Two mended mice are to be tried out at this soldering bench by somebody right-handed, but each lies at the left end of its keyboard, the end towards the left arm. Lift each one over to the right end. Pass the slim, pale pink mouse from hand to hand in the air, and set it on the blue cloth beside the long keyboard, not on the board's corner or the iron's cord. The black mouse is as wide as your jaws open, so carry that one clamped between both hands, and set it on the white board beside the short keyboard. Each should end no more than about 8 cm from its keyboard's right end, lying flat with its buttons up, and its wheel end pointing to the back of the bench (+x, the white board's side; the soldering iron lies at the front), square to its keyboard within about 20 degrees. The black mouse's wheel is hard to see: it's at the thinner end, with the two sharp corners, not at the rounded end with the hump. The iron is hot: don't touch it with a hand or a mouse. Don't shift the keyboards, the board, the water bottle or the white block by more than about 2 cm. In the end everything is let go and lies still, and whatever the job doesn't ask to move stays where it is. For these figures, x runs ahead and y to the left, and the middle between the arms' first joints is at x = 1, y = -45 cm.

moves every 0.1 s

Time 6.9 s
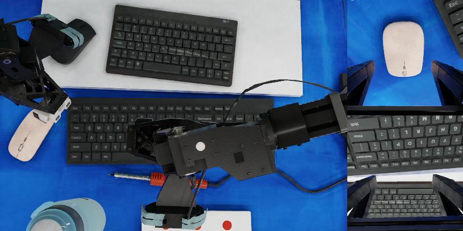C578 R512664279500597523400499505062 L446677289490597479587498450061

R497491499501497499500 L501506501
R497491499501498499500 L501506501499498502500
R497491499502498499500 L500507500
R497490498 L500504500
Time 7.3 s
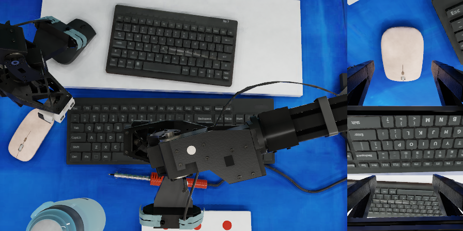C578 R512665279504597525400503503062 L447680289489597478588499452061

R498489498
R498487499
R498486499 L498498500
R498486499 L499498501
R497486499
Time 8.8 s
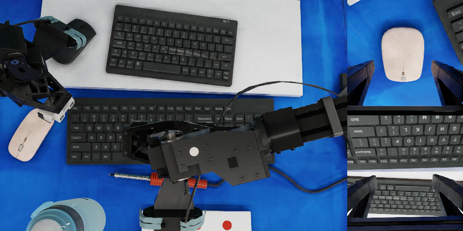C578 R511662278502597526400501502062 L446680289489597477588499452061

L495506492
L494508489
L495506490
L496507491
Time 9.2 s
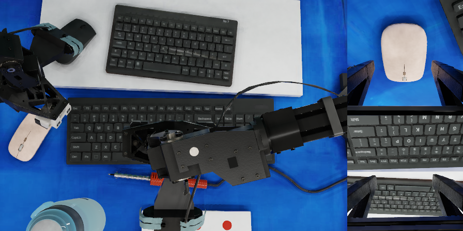C578 R511662278502597526400501502062 L445682286489597477588499452061

L496508493
L497509493
L497508494
L498508495
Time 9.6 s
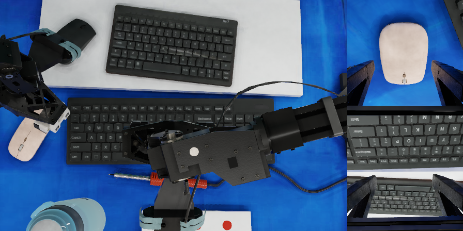C578 R511662278502597526400501502062 L444684285490597477588498452061

L498509497
L499510497
L499508498
L498506498
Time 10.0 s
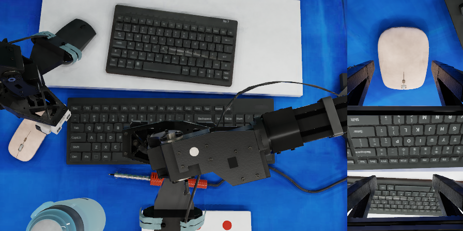C578 R511662278502597526400501502062 L444687285490597477588498453061

L498503498
L498502498
L499502498
L499502498
L499501498
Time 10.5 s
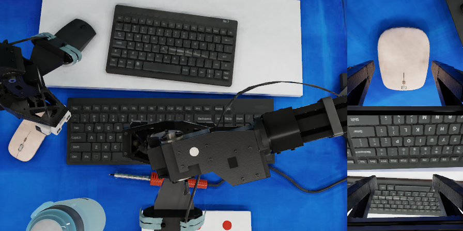C578 R511662278502597526400501502062 L444687284489597477588499452061

hold
hold
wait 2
L500504500
L501507500500501500500
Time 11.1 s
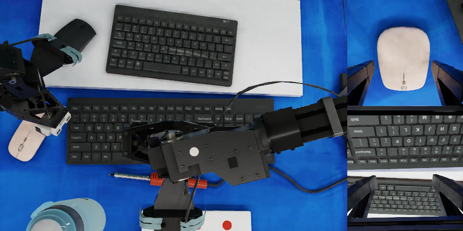C578 R511662278502597526400501502062 L443688284489597477588499452061

L500510500
L500511500
L500510500
L500510500
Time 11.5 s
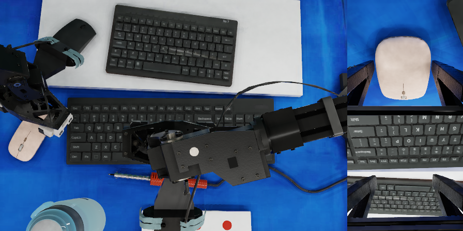C578 R511662278502597526400501502062 L444691284489597478588499452061

L500506500
L500503500
L500501500500501500475
L500501500500501500475
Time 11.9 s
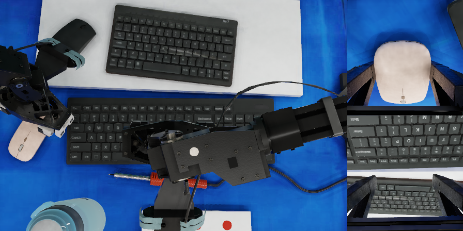C578 R511662278502597526400501502062 L444692284489597478588499452052

L499500500500501500485
L499500500500500500486
L499501500500500500486
L500496500
L499492500
L499480500
L498470500
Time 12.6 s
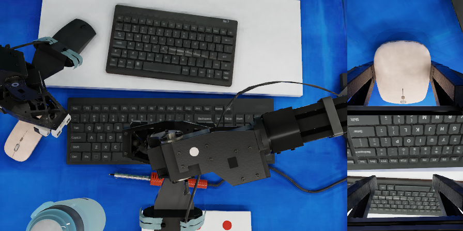C578 R511662278502597526400501502062 L442689284488597477587500451052

L500459501
L502453502501497499490
L518454505501493498490
L531459507501489499490
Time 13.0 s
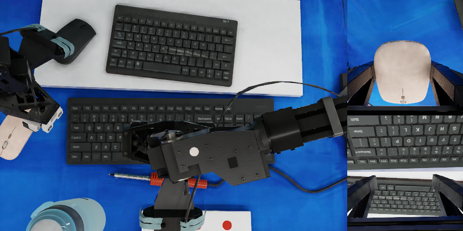C578 R511662278502597526400501502062 L443675284488597477589500455052

L542474510500488499490
L546486512500488498490
L544494512500489498490
L545495512501489498490
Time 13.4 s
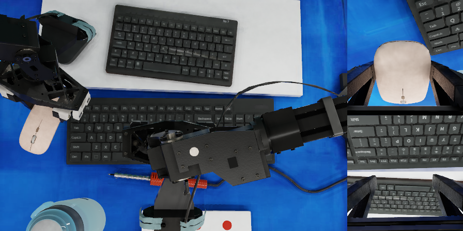C578 R511662278502597526400501502062 L455672286490597476593500464052

L546495512501489498490
L545495511500490498490
L545495512500489498490
L546495513500489499490
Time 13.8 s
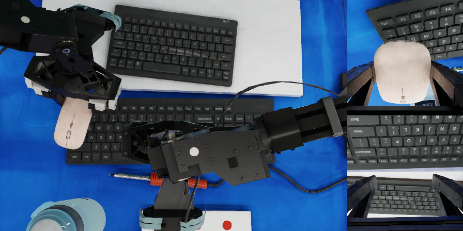C578 R511662278502597526400501502062 L469672289493597475597501474052

L545494512500489498490
L545493512500490498490
L546493513501489498490
L544493512501490498490
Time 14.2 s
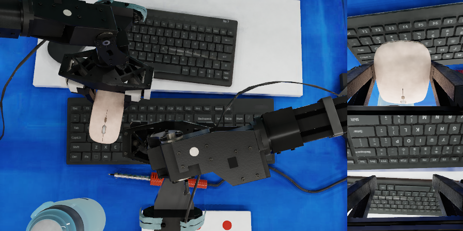C578 R511662278502597526400501502062 L485672292495597474599501486052

L544493513501490498490
L544492513500491497490
L542491513500491497490
L530490510500493497490
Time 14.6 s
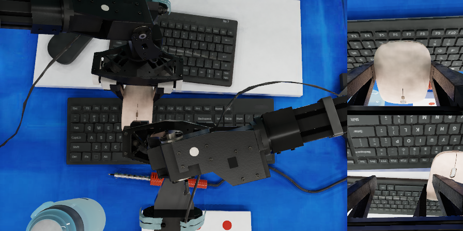C578 R511662278502597526400501502062 L497673295497597474600501495052

L526490510501496497490
L525489509501497497490
L524489509501498497490
L520489509501498497490
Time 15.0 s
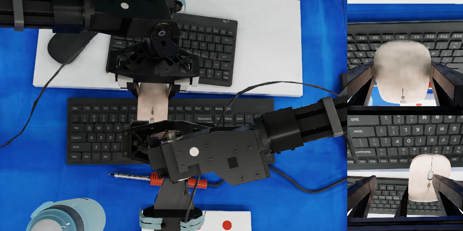C578 R511662278502597526400501502062 L504673296498597474600501496052

L518489508500498497490
L516489508500498497490
L515489508501498497490
L514488508501498497490
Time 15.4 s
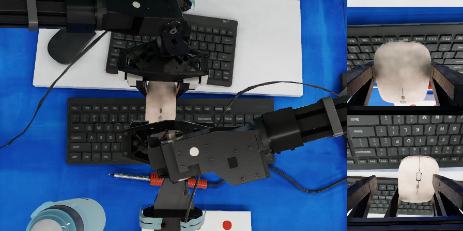C578 R511662278502597526400501502062 L507673297498597474600501496052

L514487507501498497490
L513488507501498497490
L510488507501497497490
L507488506500497497490
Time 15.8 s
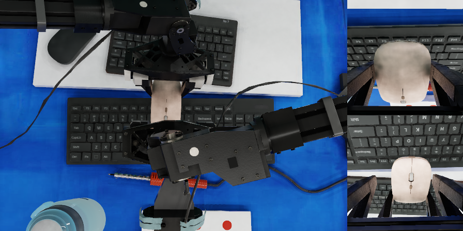C578 R511662278502597526400501502062 L509673297497597474600502496052

L506487506500498497490
L506487506501498497490
L506488506501498497490
L506488506501498497490
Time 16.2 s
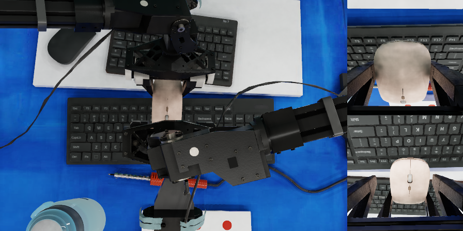C578 R511662278502597526400501502062 L510673298498597474600501497052

L505489505500498497490
L503491504
L502493501
L501494499
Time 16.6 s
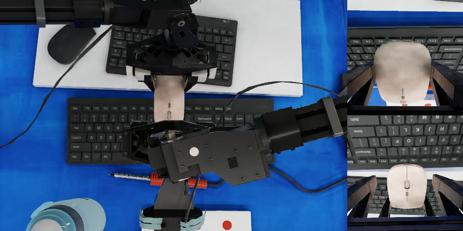C578 R511662278502597526400501502062 L511671299500597474600500498052

L501495499
L500498499
hold
hold
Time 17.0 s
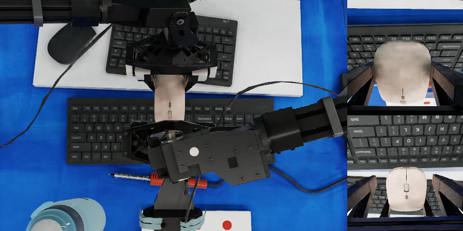C578 R511662278502597526400501502062 L511670299501597474600499498052

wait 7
R500502501
R500505502
R500510505
R500515508500500499500
R500518512
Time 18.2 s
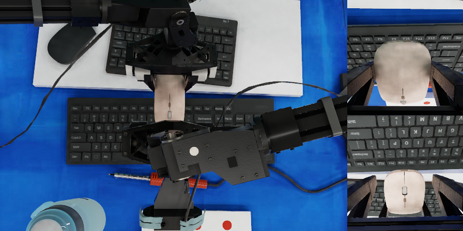C578 R511664279500597525400500502062 L511670299501597474600499499052

R501520516500501498500
R502518518
R503516518500501497500
R503513513500501497500
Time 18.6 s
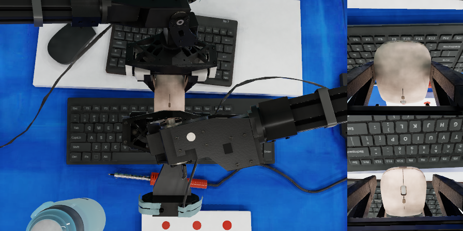C578 R510667283500597525400500502062 L511671299500597474600499499052

R503510513
R503510512
R503509512
R503508512
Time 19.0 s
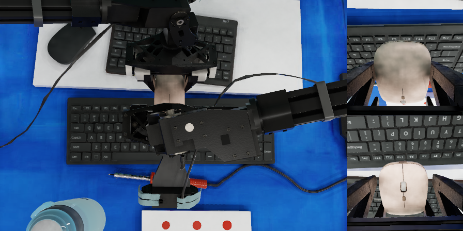C578 R510668286501597524400500503062 L511671299500597474600499499052

R503508511
R502507510
R503506509
R503505509
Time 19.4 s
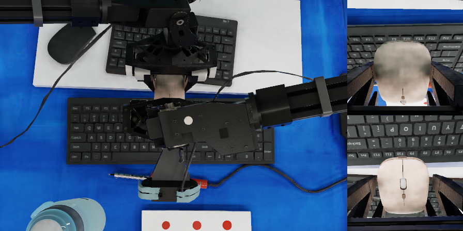C578 R510668288501597524400500503062 L511671299500597474600499499052

R503505507
R503505505
R503504505500500499475
R502504504500500499475
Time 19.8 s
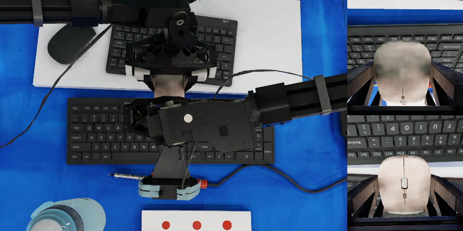C578 R511669289501597524400501503053 L511671299500597474600499498052

R502503504500500499485
R502503504500500499485
R502503503500500499485
R501502502
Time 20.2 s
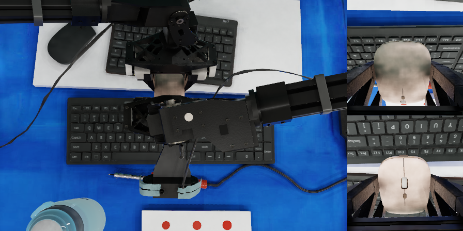C578 R511669289501597525400501502053 L511671299501597475600499499052

R501502502
R501502502
R501502502
R501502502
R501502502
R501502502
R501502502
R501502502
R501502502
R500502502 L501499499500501500514
R501502502 L500500499500501500510
L501499499500501500508
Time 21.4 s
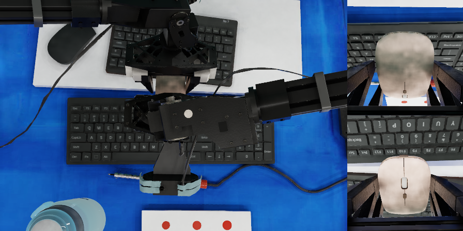C578 R511669291502597524400501503053 L511670298500596473600499498060

R499501498 L500500504
R499501494 L501500505
R499500495 L500500504
R499499495 L501498505
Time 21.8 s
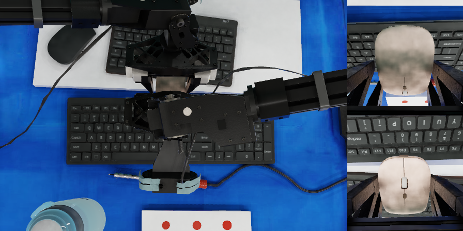C578 R511670291503597524400502504053 L511670298500597474600499498061

R499499496 L500497506
R499500496 L500490510
R499502498 L500485514
R499504496 L500479519
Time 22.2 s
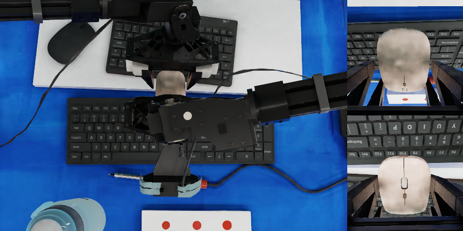C578 R511670290503597524400502502053 L511667300500597474600499497061

R499506495 L500475521
R501507494 L494475524
R503506494 L488477526500501498500
R507505496500505500490 L477485526498506495500
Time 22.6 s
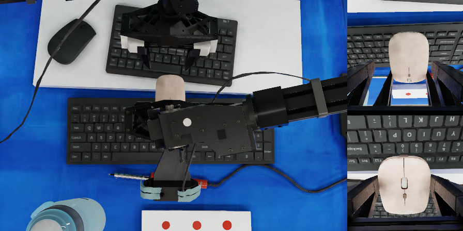C578 R511672288502597524400502503053 L509659308501597474600498494061

R510502498500510500490 L469493524496510494500
R522500501500516500490 L463502522495511493500
R533498502500520500490 L461505521495511492500
R526494500500514501490 L472505514496506495500
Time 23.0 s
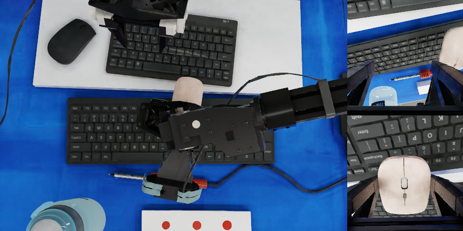C578 R518675288508597524402503519053 L498658315506595470597488481061

R528493500500514501490 L472505514497505494500
R534495500500518501490 L469506514497508492500
R528495500500514501490 L474505512497506494500
R528495499500515502490 L472506515498504493500
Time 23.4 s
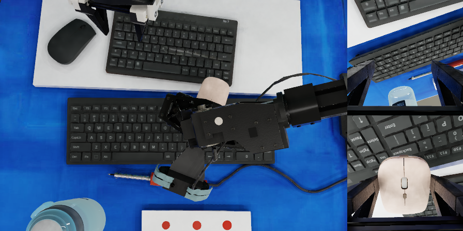C578 R530674288513596523408503539053 L489658320512594467593478471061

R532496500500517502490 L468507515498506491500
R527497500500514501490 L472507513499504493500
R527497500499515501490 L471507516500502492500
R530498500499517501490 L467508515501504490500
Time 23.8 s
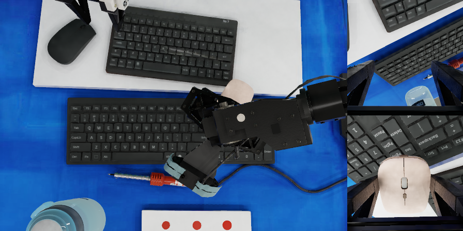C578 R540674288516597520417502556053 L479658325521592467587467463061

R526498501499515501490 L472507513500503492500
R525499501500515501490 L470511515501502492500
R528500501500518500490 L467515514501503491500
R524500502500516500490 L471514512501502493500
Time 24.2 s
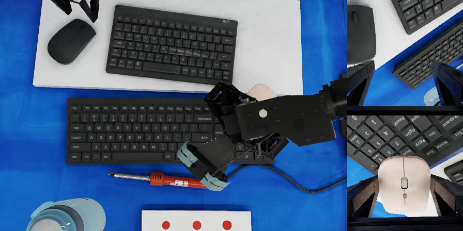C578 R549674287519597517429502570053 L469660331530590469580458457061

R524500502500517500490 L471518513501501494500
R527501503500519500490 L470523512502502493500
R522501503499516501490 L475521509501501495500
R523502503499517501490 L475524509500500496500
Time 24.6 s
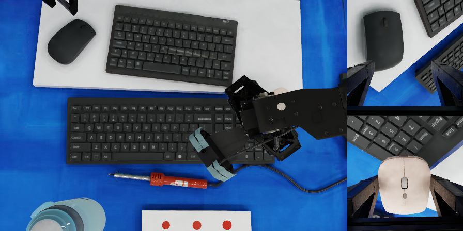C578 R557674287522597513444501583053 L460665336537589472575454452061

R526502503500521501490 L474529508500503496500
R529503503500524500490 L473532508500503495500
R529504502500524499490 L474534507499502496500
R527504502500524500490 L483526502
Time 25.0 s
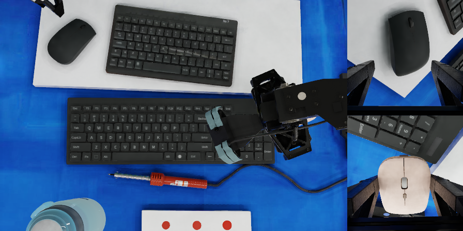C578 R566675287524597508468501595053 L453672339541587473567451444061

R526505502500525500490 L489518500497498501500
R524506502499525500490 L493512500496496502500
R522506502499525499490 L493511501496495502500
R520506501499525499490 L493511501496495502500
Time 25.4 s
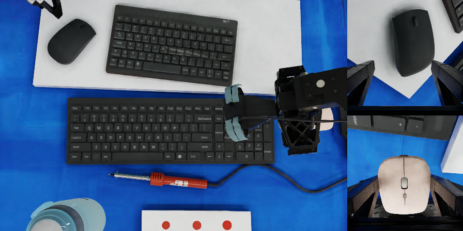C578 R574676286525597500497501600053 L452673339541587473566451443061

R519506501500525499490 L493511501496495502500
R517506500500525499490 L494510500496496502500
R515506501500525499490 L494510500496496502500
R513506501500525499490 L494510500496496502500
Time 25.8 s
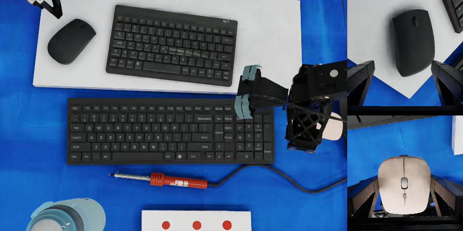C578 R579677286524597493526501597053 L452673339541587473566451443061

R512507501500525499490 L494510500496496502500
R510507501499525499490 L494510500496496502500
R509506500499525499490 L494510500496496502500
R508505500499525499490 L494510500496496502500
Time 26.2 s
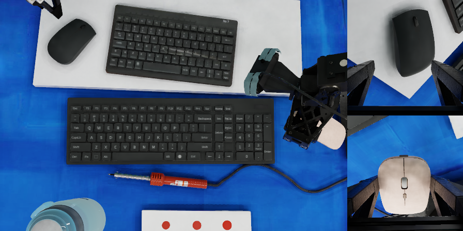C578 R581679285521597486553501585053 L452673339541587473566451443061

R507505500500525499490 L494510500496496502500
R506505500500525499490 L495508501497496501500
R506505500500524499490 L495507501497496501500
R505505501499525499490 L495507501497496501500
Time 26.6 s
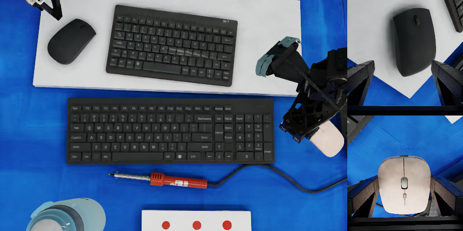C578 R582679284515597481575501566053 L452674338541587472566451444061

R505505501499525499490 L495507502497496502500
R504505501499525499490 L495507502497496502500
R503504500500525498490 L495507502497496502500
R503504500500516498490 L495507502497496501500
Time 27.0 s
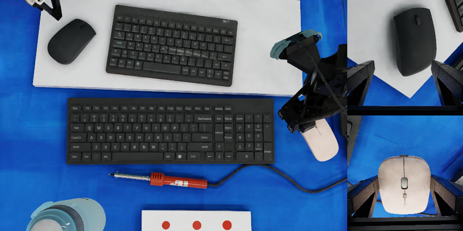C578 R582680284509597477590501543053 L452674338541587472566451444061

R503504500499508499490 L496507502497496501500
R503503500499503499490 L495507502497496501500
R503503501 L495507502497496501500
R503503501 L495507502497496501500
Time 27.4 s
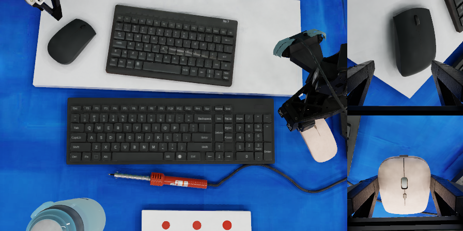C578 R581680284508597477592502540053 L452674338541587472566451444061

R503503501 L495506502497496502500
R502503501 L495506502497496502500
R502502500 L495506502497496502500
R501502500 L496506503497495501500
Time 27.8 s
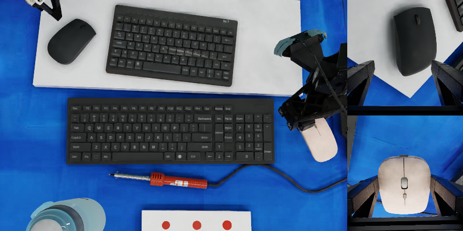C578 R582681284509597476592501539053 L452674338541587472566451444061

L495506502497495501500
L496506502497496501500
L496506502497496502500
L496506502497496502500
R500502500500503500490 L495506501498496501500
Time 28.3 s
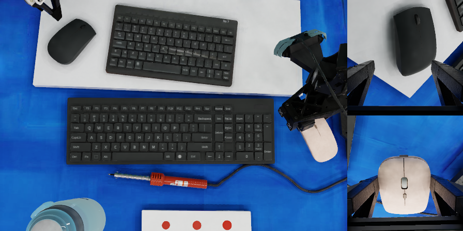C578 R582681284509597476592501538053 L452674338541587472566451444061

R499504500500507500490 L494506499498496501500
R499508500500513500490 L493506496498496501500
R498511500500517500490 L493505492497496501500
R497512500500519500490 L494503491498497501500
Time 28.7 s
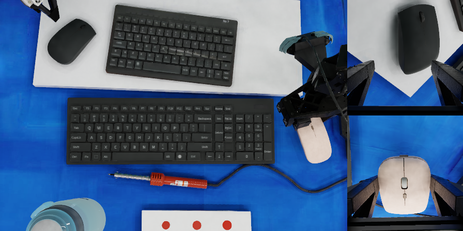C578 R581684284506597475597500523053 L450675338541587472569451447061

R498513500500520500490 L496503491
R498513500500517500490 L498503492
R499512500500514500490 L499504493
R499508500500510500490 L499504494
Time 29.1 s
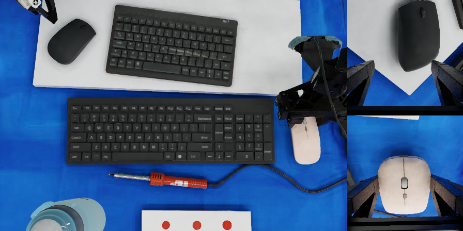C578 R581688284501597475600500505053 L449675337541587473569451447061

R499507500500505500490 L500504494
R499508500 L500504495
R499507500 L500503496
R500507500 L500502497
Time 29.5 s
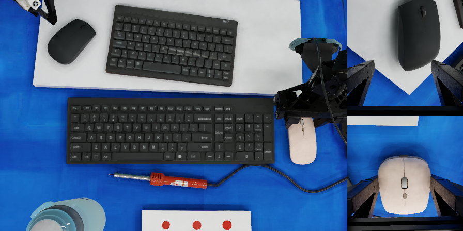C578 R580690284500597475600500500053 L449675336541587473569451448061

R501508499 L500502498
R500505499
R500504500
R501504500
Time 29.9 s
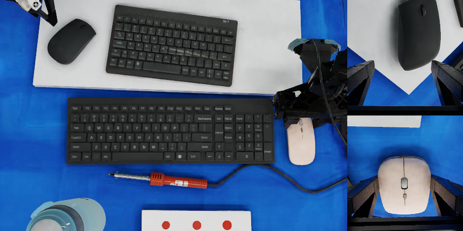C578 R580691284499597474600501500053 L449676336541587472570450448061

R501504500
R501504500
R502504500
R502504500
R501504500
R501503500501499500514
R501504500501499500509
R502503500501500500507
